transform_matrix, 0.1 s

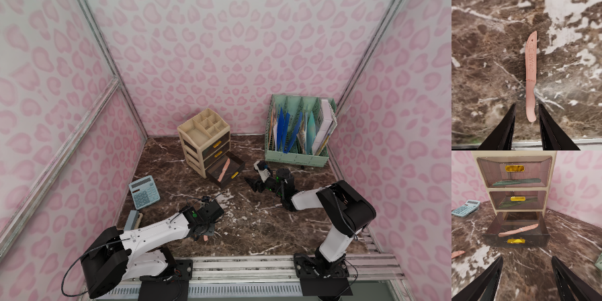R 374 -60 110, 66 70 -28, 73 -69 -1, 75. L 155 162 48, 29 -1 -96, -12 -99 -2, 37. Camera -119 63 884, 64 0 -77, -1 -100 -1
right matrix: 0.201 0.726 0.658 0.374 0.192 -0.687 0.700 -0.060 0.961 -0.014 -0.277 0.110; gripper: 0.075
left matrix: 0.951 -0.121 0.286 0.155 -0.123 -0.992 -0.011 0.162 0.285 -0.025 -0.958 0.048; gripper: 0.037

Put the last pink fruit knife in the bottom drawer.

right matrix: 0.201 0.726 0.657 0.374 0.193 -0.687 0.700 -0.060 0.960 -0.014 -0.278 0.110; gripper: 0.076
left matrix: 0.947 -0.128 0.295 0.165 -0.124 -0.992 -0.033 0.156 0.297 -0.005 -0.955 0.033; gripper: 0.038
